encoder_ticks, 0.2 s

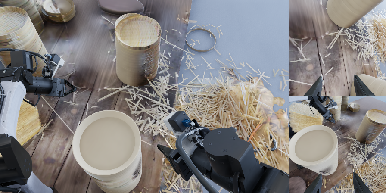R joints 57 72 104 -64 3 2, 179 -45 419, 50 69 -53, 81 -58 0, 49. L joints 19 100 92 -62 38 18, 402 340 209, 47 -48 -74, -22 -87 43, 50. Camera -26 -19 954, 51 8 -86, 16 -99 0
2696,2869,3229,1320,2081,2067,49,2265,3186,3100,1342,2481,2253,50

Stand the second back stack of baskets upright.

2695,2878,3230,1317,2080,2062,50,2265,3186,3100,1342,2481,2253,50
